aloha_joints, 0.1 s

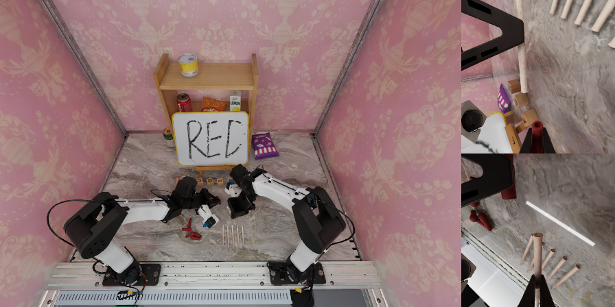R joints 36 94 62 -53 -26 13, 195 -72 74, -22 39 -89, 35 -82 -45, 5. L joints -40 95 38 18 24 104, 265 -4 67, 29 -77 -57, -27 51 -82, 11. Camera -122 -64 874, 63 0 -78, -1 -100 -1
[-0.692, 1.650, 0.656, 0.318, 0.419, 1.815, 0.11, 0.626, 1.647, 1.078, -0.931, -0.458, 0.230, 0.06]

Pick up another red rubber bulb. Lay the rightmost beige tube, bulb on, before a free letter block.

[-0.691, 1.660, 0.672, 0.373, 0.451, 1.816, 0.08, 0.624, 1.654, 1.121, -0.941, -0.500, 0.221, 0.01]
